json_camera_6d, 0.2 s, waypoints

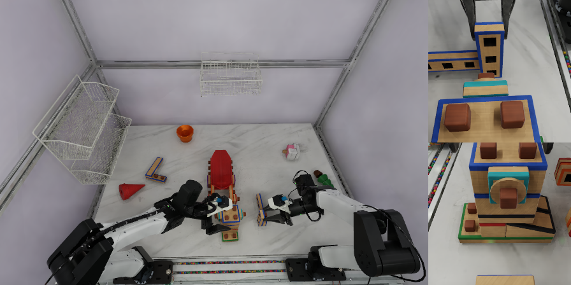R 193 276 787, -90 33 28, -8 -76 64, 31. L 46 270 759, 87 30 40, 3 76 -65, 87. Camera 878, 0 -65 -76
{"right": {"position": [0.193, 0.276, 0.787], "rotation": [-0.429, -0.557, -0.711, -0.077, -0.762, 0.643], "gripper": 0.031}, "left": {"position": [0.046, 0.270, 0.759], "rotation": [0.493, -0.575, -0.653, 0.034, 0.763, -0.645], "gripper": 0.087}}

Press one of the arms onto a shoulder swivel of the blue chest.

{"right": {"position": [0.188, 0.269, 0.776], "rotation": [-0.371, -0.577, -0.728, -0.084, -0.760, 0.645], "gripper": 0.000}, "left": {"position": [0.045, 0.271, 0.767], "rotation": [0.508, -0.586, -0.632, 0.068, 0.758, -0.648], "gripper": 0.087}}
